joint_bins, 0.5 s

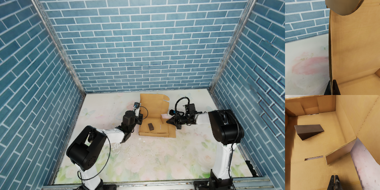R joints 7 116 59 0 -51 -53, 401 -130 28, 24 82 -52, 96 -28 2, 0. L joints -32 102 46 37 -10 -1, 431 73 125, 88 -34 -34, -36 -93 1, 2. Camera -115 43 857, 69 0 -72, -3 -100 -3

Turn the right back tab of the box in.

127 129 129 126 128 127 0 128 128 128 128 128 128 0
